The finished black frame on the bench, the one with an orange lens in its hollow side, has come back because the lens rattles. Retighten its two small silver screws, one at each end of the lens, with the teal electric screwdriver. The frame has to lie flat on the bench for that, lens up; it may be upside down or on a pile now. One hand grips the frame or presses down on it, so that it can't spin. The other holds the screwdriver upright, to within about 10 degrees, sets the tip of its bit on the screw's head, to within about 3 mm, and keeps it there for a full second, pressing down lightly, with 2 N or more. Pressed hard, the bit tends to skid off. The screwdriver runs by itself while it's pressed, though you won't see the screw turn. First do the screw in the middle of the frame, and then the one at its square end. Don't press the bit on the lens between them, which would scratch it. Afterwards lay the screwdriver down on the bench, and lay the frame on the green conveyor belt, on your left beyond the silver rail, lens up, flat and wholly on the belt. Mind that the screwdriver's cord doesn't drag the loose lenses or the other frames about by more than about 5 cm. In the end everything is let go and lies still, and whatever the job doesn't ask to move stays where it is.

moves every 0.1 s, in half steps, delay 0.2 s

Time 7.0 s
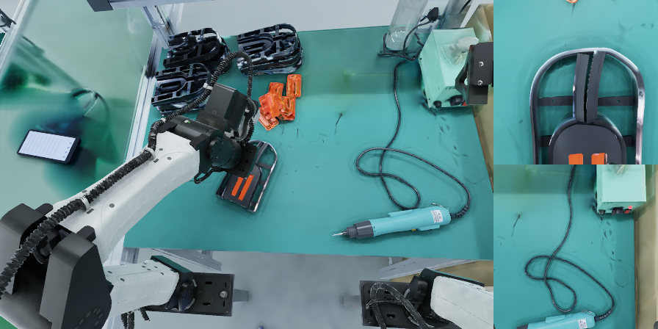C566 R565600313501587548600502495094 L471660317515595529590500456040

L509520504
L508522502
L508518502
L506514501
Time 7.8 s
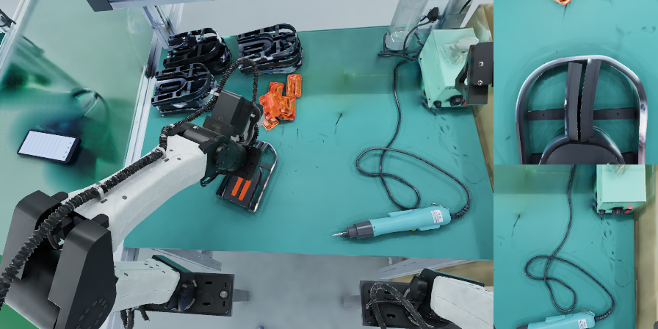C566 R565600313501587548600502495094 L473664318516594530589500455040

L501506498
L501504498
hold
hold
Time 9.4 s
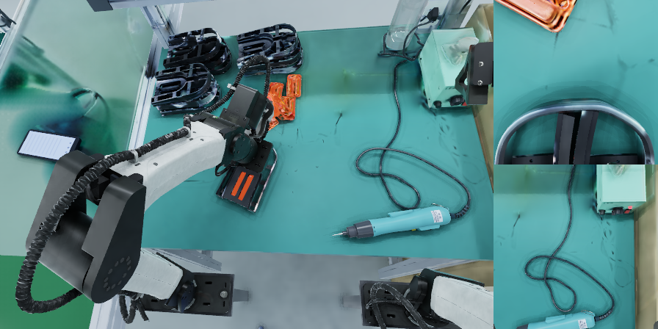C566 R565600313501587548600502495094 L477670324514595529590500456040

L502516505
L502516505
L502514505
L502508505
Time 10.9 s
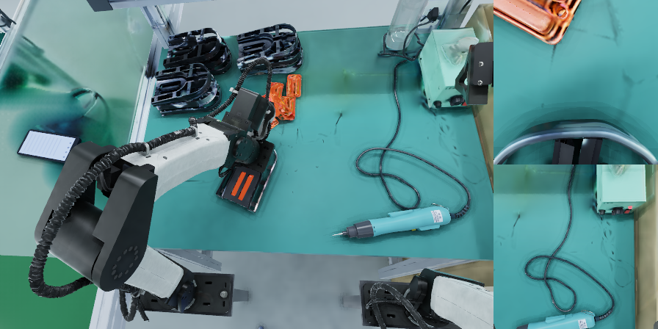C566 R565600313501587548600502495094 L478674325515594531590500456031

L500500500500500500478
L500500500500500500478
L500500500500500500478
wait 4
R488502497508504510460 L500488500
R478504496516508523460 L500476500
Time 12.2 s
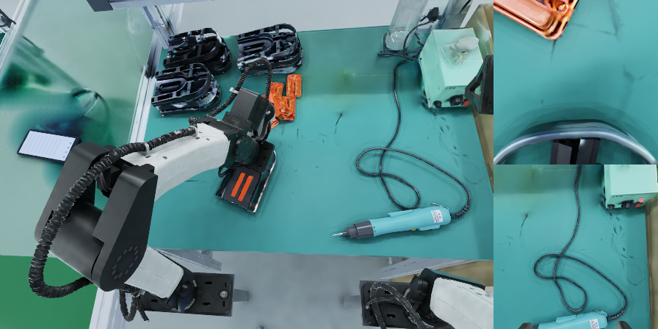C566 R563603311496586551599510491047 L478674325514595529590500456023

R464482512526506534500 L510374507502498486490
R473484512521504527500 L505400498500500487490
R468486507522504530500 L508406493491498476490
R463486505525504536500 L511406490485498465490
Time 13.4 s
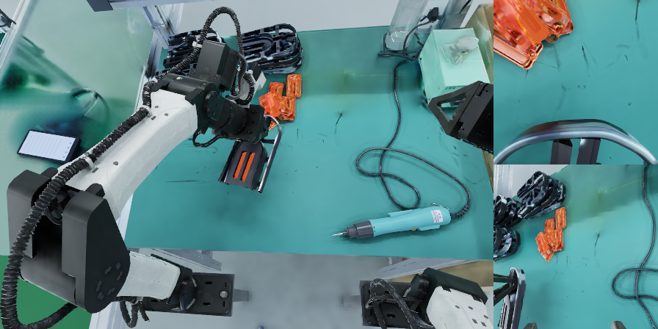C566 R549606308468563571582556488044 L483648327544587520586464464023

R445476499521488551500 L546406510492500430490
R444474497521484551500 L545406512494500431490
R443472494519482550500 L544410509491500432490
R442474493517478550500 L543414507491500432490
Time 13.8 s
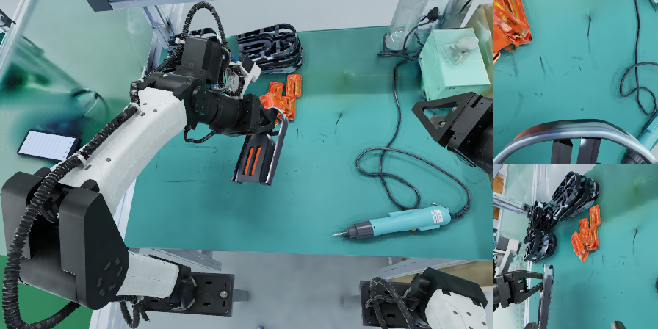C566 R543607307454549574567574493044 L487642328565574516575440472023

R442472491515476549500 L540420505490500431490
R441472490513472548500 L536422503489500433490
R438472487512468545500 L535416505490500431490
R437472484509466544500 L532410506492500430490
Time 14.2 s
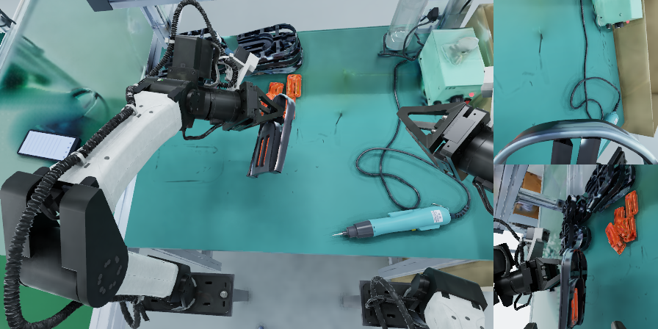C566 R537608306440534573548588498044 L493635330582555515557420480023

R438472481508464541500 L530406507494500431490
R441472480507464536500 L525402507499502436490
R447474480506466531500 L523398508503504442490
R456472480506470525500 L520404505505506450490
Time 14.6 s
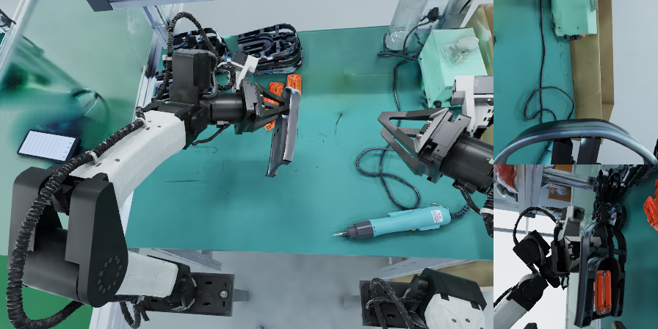C566 R529609305426520564528596502044 L497632331594532516533406493023

R470472484508476517500 L513426500508508464490
R474478486507480514500 L511442496507506470490
R474484486503480512500 L509448495507506475490
R470490484501478512500 L511454494505506474490
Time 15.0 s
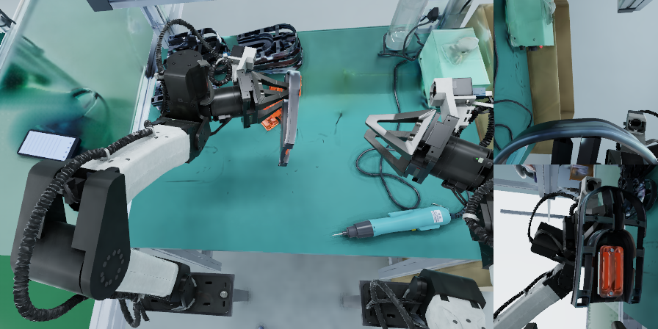C566 R524607304418511556517598505044 L500623333598512518513401496023

R472492485501478512500 L512456492505506476490
R474494486501478512500 L513456491505506476490
R480494486500482509500 L509460489507506479490
R485490489504486506500 L506464492509504484490
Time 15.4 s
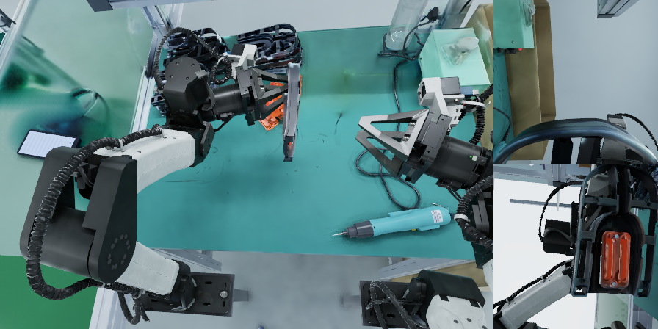C566 R520607303414507550511599505044 L501620334598501519502400499023

R488490488505490504500 L504472491510504492490
R490494489504490502500 L504476491511502496490
R490496489502492501500 L503482493510502498490
R492496490502492501500 L503484493508502497490
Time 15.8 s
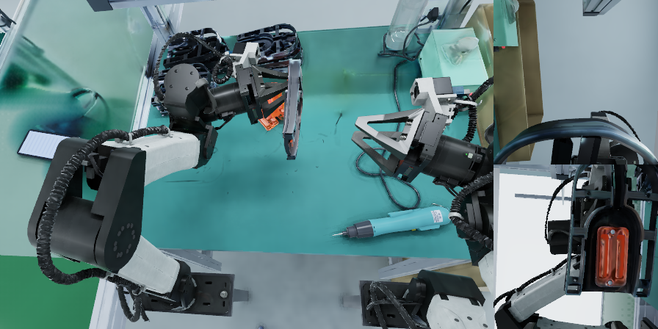C566 R519607303412504547507600505044 L502618334598495518495400499023

R493496492502494501500 L501486494508502497490
R495496496 L500488496507502499490
L500492496
L501496498
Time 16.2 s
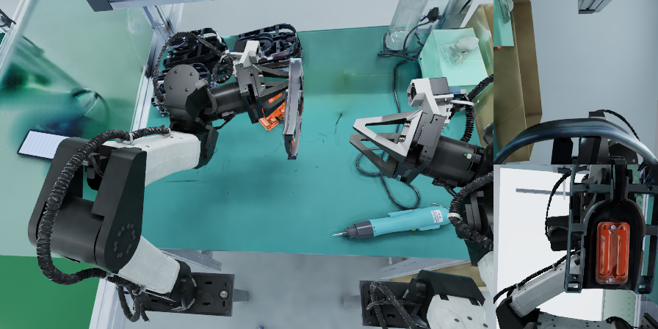C566 R518606302410504544507600505044 L502616333598494517494400497023

L501496498
hold
hold
hold
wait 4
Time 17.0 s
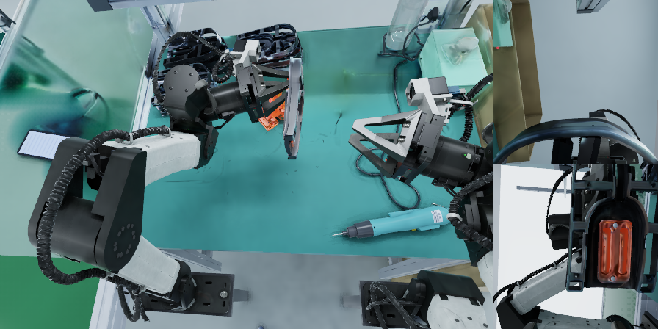C566 R518606301410503544507600506044 L502616333598493517494400496023

hold
R481504522
R458506543
R448506560
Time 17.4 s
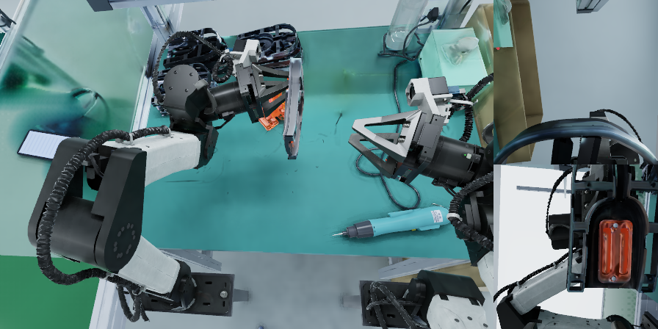C566 R518606301410503543507600506044 L502616333598493517494400495023

R456500572500512500500
R467484568506516501500
R478466558513516500500
R483460552517516501500
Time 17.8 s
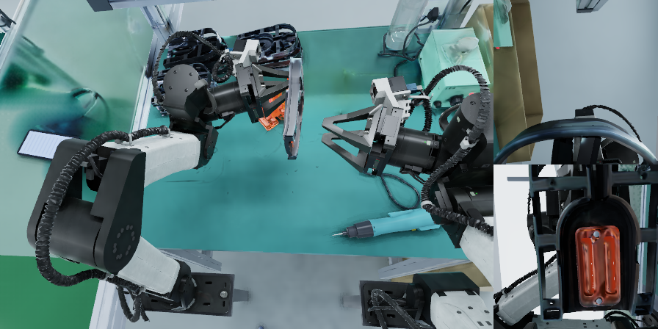C566 R508612306407507536506600498044 L502616333598494517494400495023

R485462546515514500500
R487466538513512501500
R490466535513512501500
R492466532513512501500
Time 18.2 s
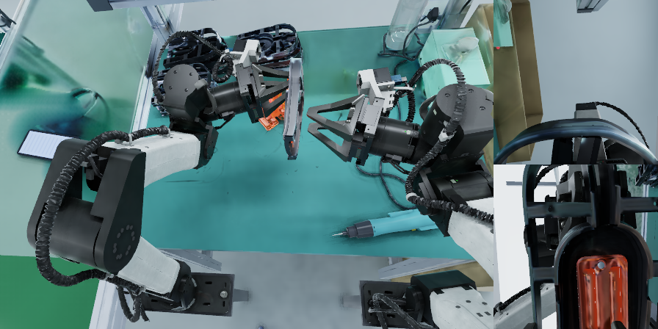C566 R503612311408507538507600499044 L502616333598494517494400495023

R491468529513510501500
R494468528511510501500
R494468528511510501500
R491468529511508501500
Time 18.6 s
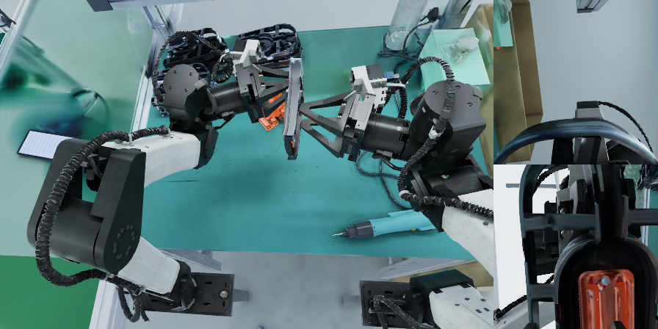C566 R501612313408507539507600500044 L502616333598494517494400495023

R489470528510508502500
R493470525510508502500
R496470522510510502500 L505500494
R499470522510510502500 L505500494
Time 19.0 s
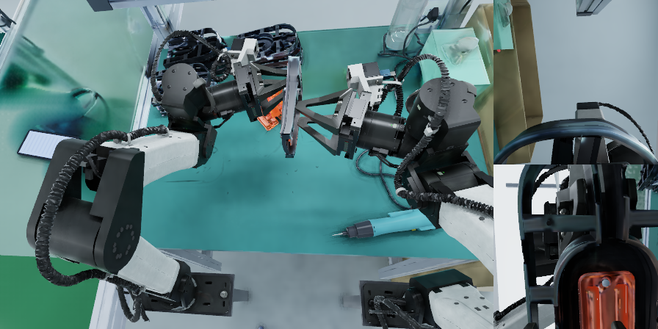C566 R500612314408507539507600500044 L501616334598494518494400495023

R501470522511510501500 L505500494
R501470522511510501460 L504500495
R501470522510510502460 L504500495
R502490519503510499477 L503498493
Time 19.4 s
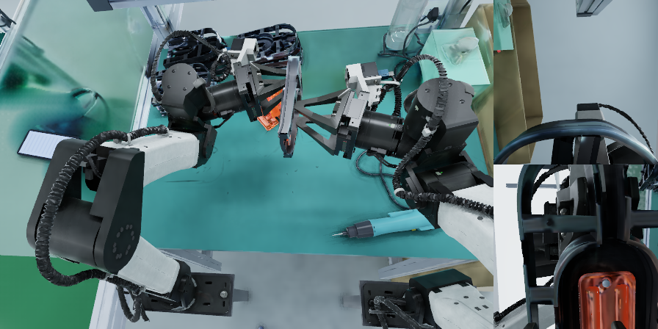C566 R499610314408506539507600502034 L501616334598494518494400496023

R507498514500508500500 L504506491
R507498514500508500500 L504506491
R507498514500508500500 L504506491
R507498514500508500498 L504506491
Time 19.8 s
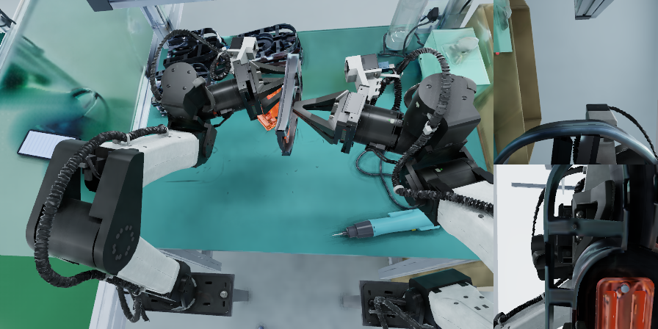C566 R498608315409504540506600504002 L501615335598493519494400496023

R506498511500506500498 L502506490
R506498511500506500498 L502506490
R506498511500506500498 L502506490
R506498511500506500498 L502506490
R506498511501506498498 L502506490
R506498511501506498498 L502506490
R506498511501506498498 L502506490
R506498511501506498498 L503506488
R506498511501506498498 L503506488
R506498511501506498498 L503506488
R507498510501506498498 L503506488
R507498510501506498498 L503506488502506501490
R507498510501506498514 L503506488
R507498510501506498507 L503506488502506501490
R507498510501506498500 L503506488
L497508497
L497508497
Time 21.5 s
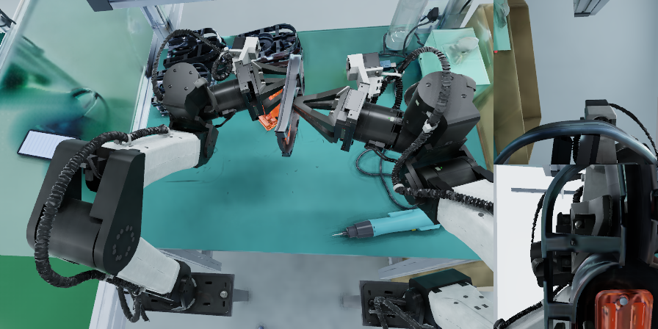C566 R499608316409504542507600503010 L502615334598493518494400495023

L497508497
L497508497
R508504497 L497508497
R514506493 L497508497
R518508490 L497508497
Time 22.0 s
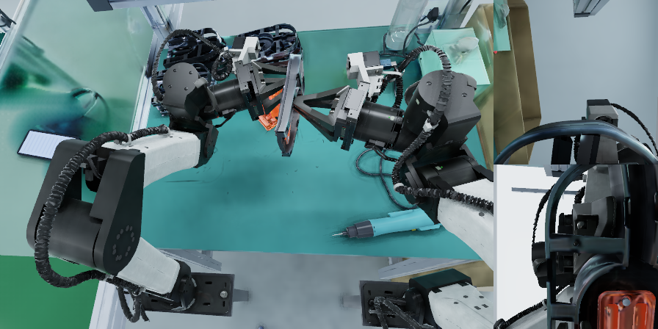C566 R499608316410504542507600504008 L502615334598493518494400495023

R515508487 L496508498
R512502479500494500500 L493506510494494499490
R513496473500488500500 L490506522492488498490
R507496470499486502523 L489504528492486498490
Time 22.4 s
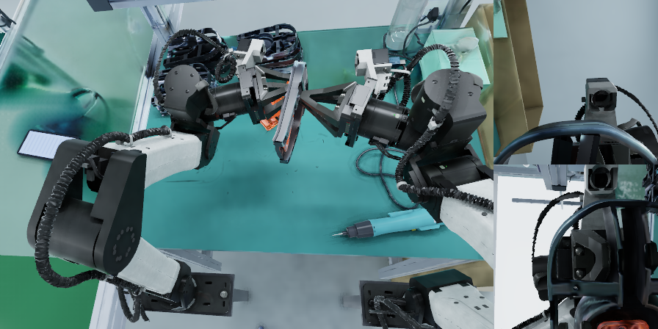C566 R502607319412505548507600504008 L503615330599493511494400492023

R498498466499482502523 L489504528492486498490
R489500462499480502513 L491504524492488498490
R487500461499480502500 L493504521492490498490
R487498461499480502500 L494504517493492501490
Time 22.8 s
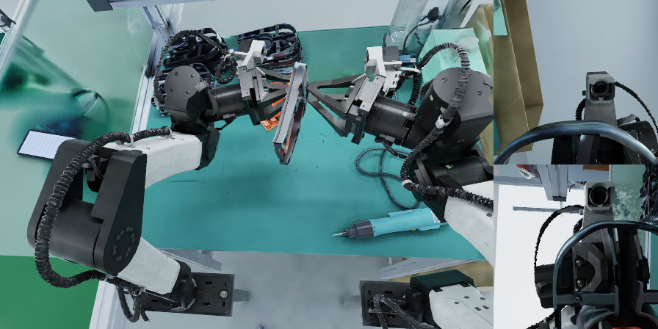C566 R505607321414505551508600504030 L503615330599493511494401492023

R487500461499480502500 L494504513493496501490
R488502464497480501500 L496504509
R488508468496480500500 L498502504
R489512475496484500500
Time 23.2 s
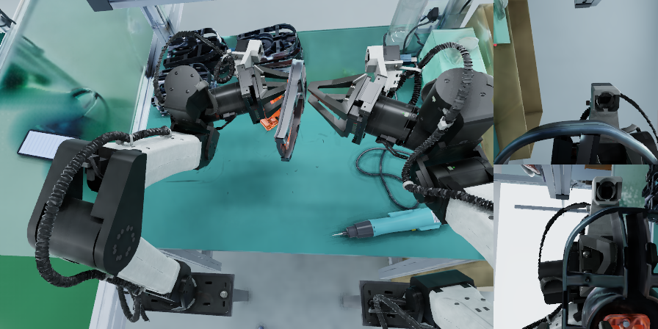C566 R504606319414503550507600505030 L503615332599493515494400494023

R493512481496488500500
R497510488496492500500
R499510493 L502496501
R499510497 L500494500
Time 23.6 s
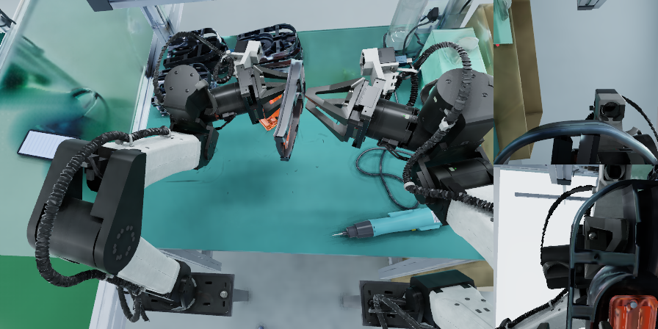C566 R503606317410504544507600505030 L502616332599494516494400496023

R500506500 L500494500
R501504503 L501494498
L501496498
hold
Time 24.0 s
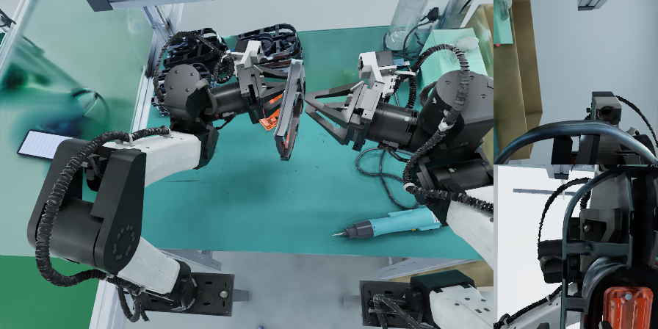C566 R503607316410504543507600504030 L502616332599494516494400496023

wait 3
R489498504
R482496505
R483494508
R480496511
R483496518
R482494520503506499500
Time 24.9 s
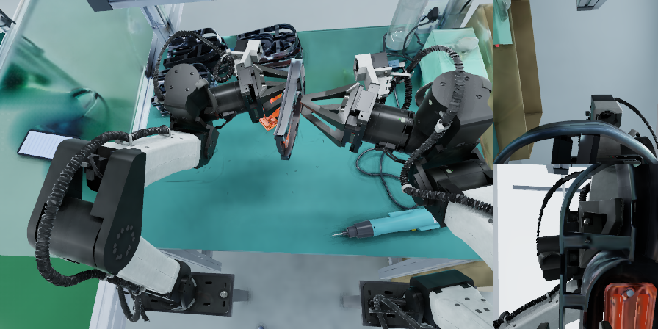C566 R501607315409504541506600503030 L502616332599494516494400496023

R481488522504506500500
R481482522506506501500
R486478520508506502500
R490478517508506502500 L503498497
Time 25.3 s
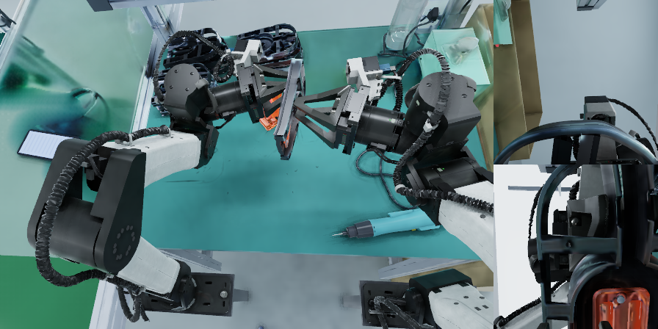C566 R499609315409506541507600501030 L502616333598494516494400496023

R492478516508504502500 L504498495
R492478516508504502500 L503498497
R492478516508504502500 L503498497
R492478516508504502500
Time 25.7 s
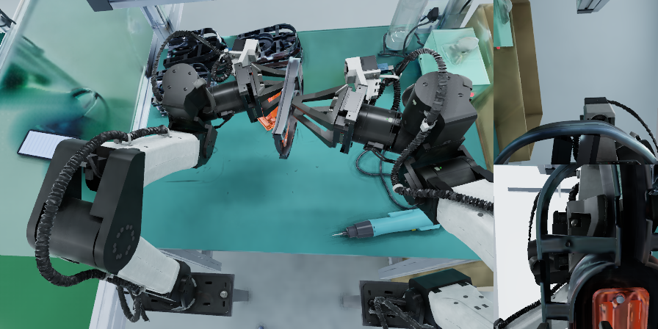C566 R498609316409506541507600500030 L502616333598494517494400496023

R493478515508504502500 L503498497
R497480512508504502500 L505500494
R498482508508504502500 L507500490
R499484506506502501500 L508502488
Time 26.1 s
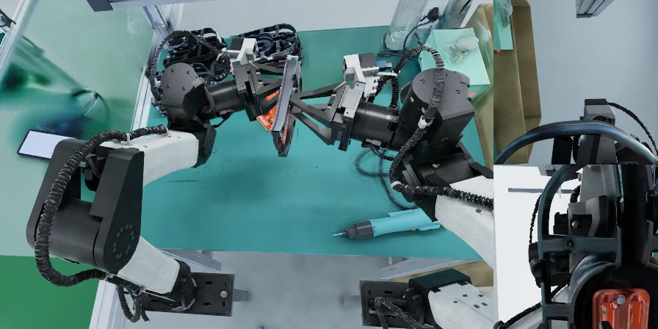C566 R498609317409506542507600501030 L501615334598493519494400497023

R500484504506502501500 L508502488
R500484504506502501500 L508502488
R501484503506502501500 L508504488504504502490
R501486503506502501500 L506504487
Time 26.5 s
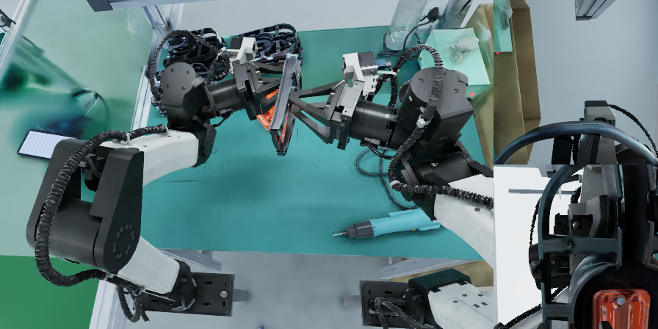C566 R497608317410506542507600501030 L501615335598493519494400497023

R501486503506502501500 L506504487
R501486503506502501500 L505504489
R502490501 L504504491
R502490501 L504504491
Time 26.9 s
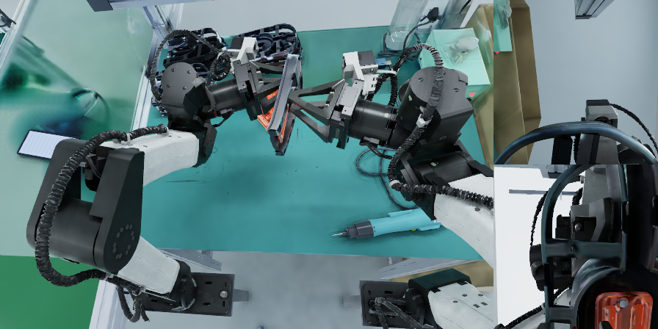C566 R497608318410506543507600501030 L501615334598493519494400496023

R502492501 L502504490
R502492501 L502504492
R502492501 L502504492
R501492498 L502504492
R502492501 L502504492
R502492501 L502504492
R501492498 L502504492
R501492498 L502504492
R501492498 L502504492
R503492499 L502504492
R506490496504500502506 L502504492
R509486495504500502506 L502504492
R508486493 L501504494
R507496490 L492504503
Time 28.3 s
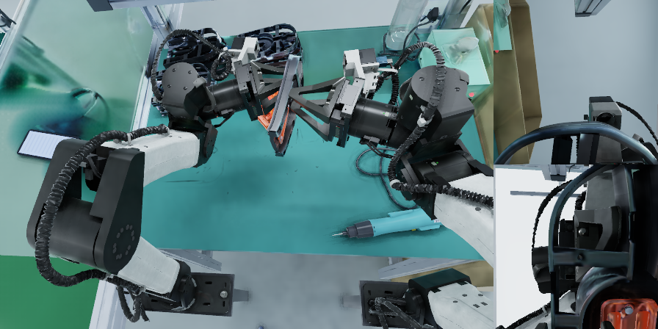C566 R497607318410505544507600504034 L502615333598493517494400495023

R504496491 L492504503
R502498492 L492506503
R496500494 L492506503
R493500497 L492506503
R488500497 L492504503
R485502500 L494504504
R487500499 L497504503
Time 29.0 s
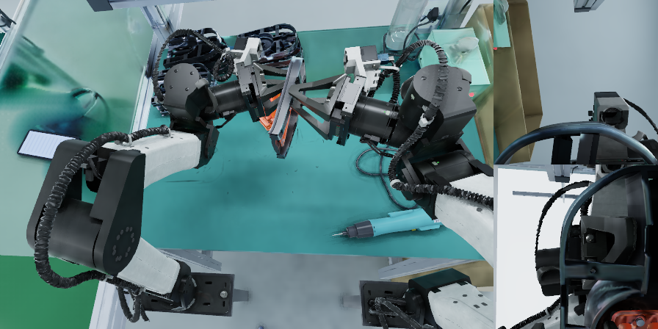C566 R497606318410504544507600504036 L502615333598493517494400494023

R490502498 L499504502
R493500497 L502504501
R494502495 L502504501
R494502495 L502504501
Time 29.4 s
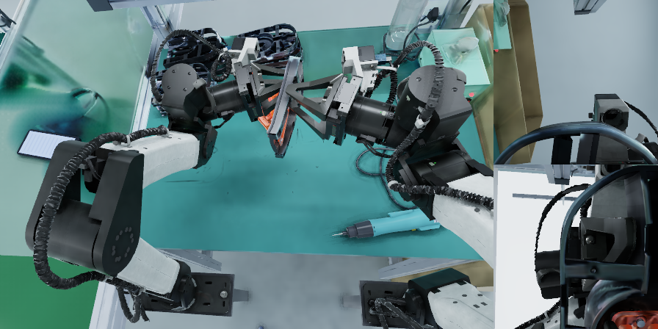C566 R496606319411504545507600504036 L502615333598493518494400494023

R494500495 L502504501
R495500496 L502504501
R495500496 L502504501
R495502496 L503504499
R495500496 L503504499
R498500495 L501504498
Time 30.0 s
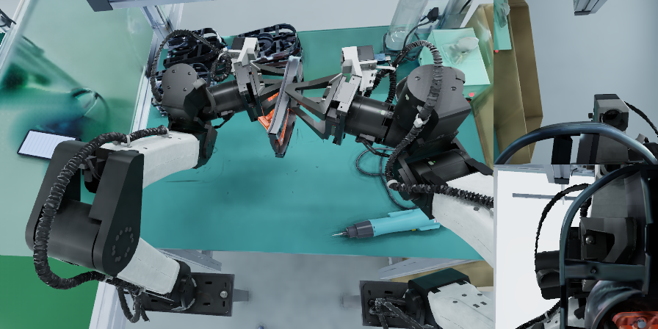C566 R496606319411504545507600504036 L502615333598493518494400494023

R500500496 L503504499
hold
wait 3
R499500497500498500487
R499500497500498500487
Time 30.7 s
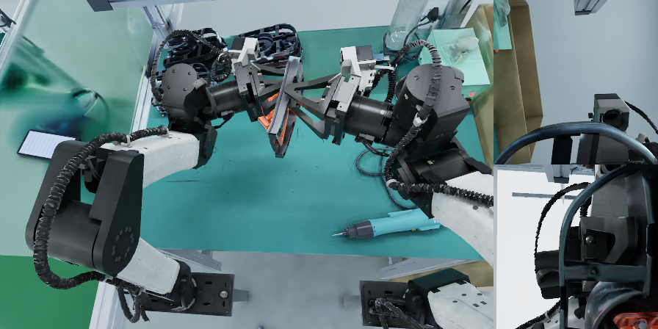C566 R496606319411505545507600504036 L502615333598493518494400494023

R499498497502498501491
R501492498
R501492498
R501492498
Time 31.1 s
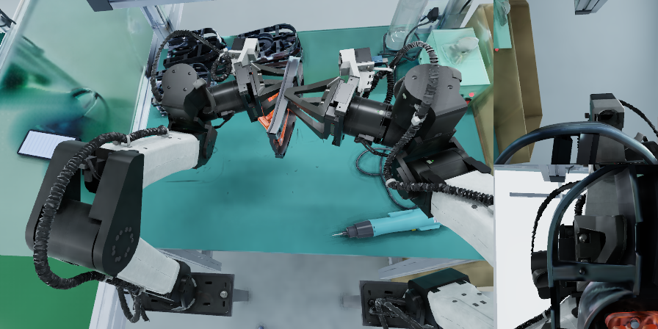C566 R496607319410506544507600501025 L502615333598493518494400495023

R501492498504500500475
R501492498504500500475
R501492498507500499477
R501492498507500499477
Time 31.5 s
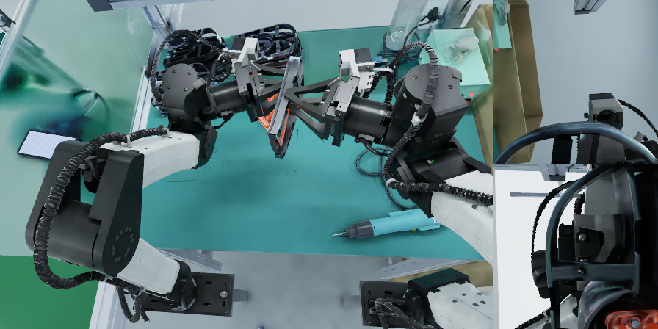C566 R496607319410506544507600500024 L502615333598493517494400494023

R501492498507500499477
R501492498507500499490
R501494498507500499490
R501492498507500499490
R500494500507500499490
R500494500
R500494500
R500494500
R500494500 L500504500
R500496500 L500504500
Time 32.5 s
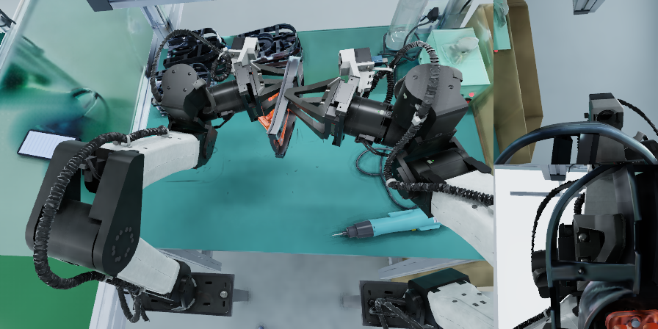C566 R496607319410506543507600501024 L502615333598493518494400493023

R500496500 L500504500
R500496500 L500504500
L500504500
R500496500 L500504500
R500496500 L500506500
R500496500 L500506500
L500506500
L500506500
L500506500
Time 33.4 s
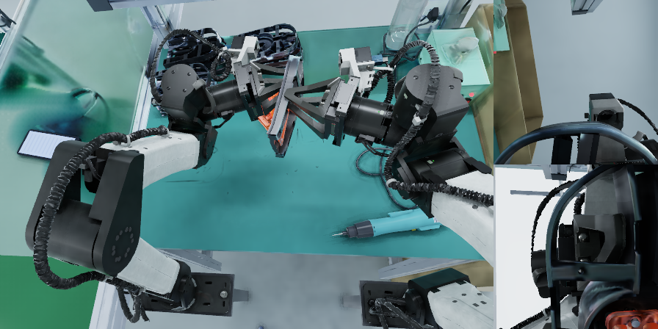C566 R496607318410505543507600503024 L502614333598492518494401492023

L500506500494502499514
L500506500494502499514
L500506500494502499512
R501504503493502501490 L497506503
R501504503493502501490 L497506503
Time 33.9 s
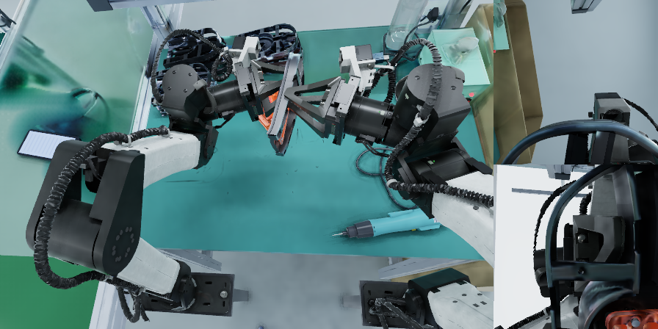C566 R496606318410504543508600506024 L502614333598492517494401492036

R501504503493502501490 L497506503
R499504502493500501490 L497506503
R500504500493500501490 L497506503
R500504500493500501490 L472506507
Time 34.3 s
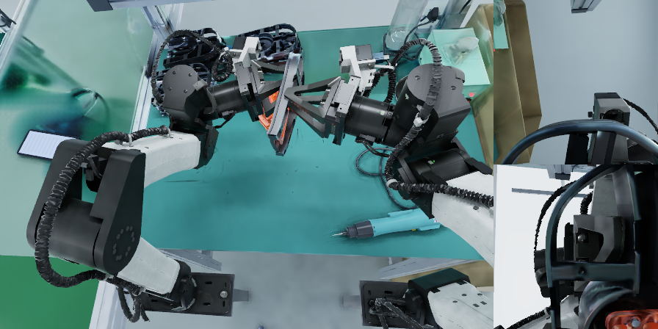C566 R496606318410504543508600506024 L502614333598492517493400493037

L448508512
R501514498504490491490 L426508517
R507526499512482479490 L412508524
R513538501521476468490 L406508523507482503507
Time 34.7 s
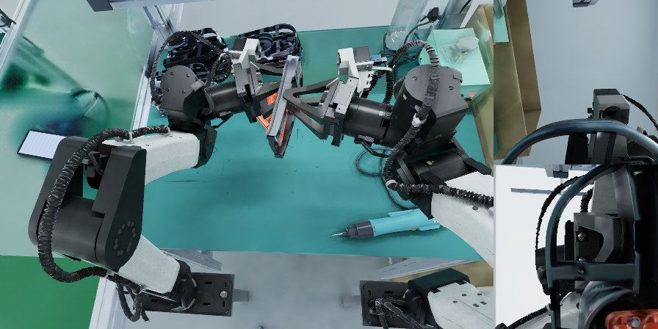C566 R495606317409505542507600504024 L500615331599492512493400494037

R513546500524470463490 L403504519515470505507
R514554493525466461490 L407502517523462508500
R515558487525464461490 L408494517533460511500
R516568483520462461490 L416494521535460514500
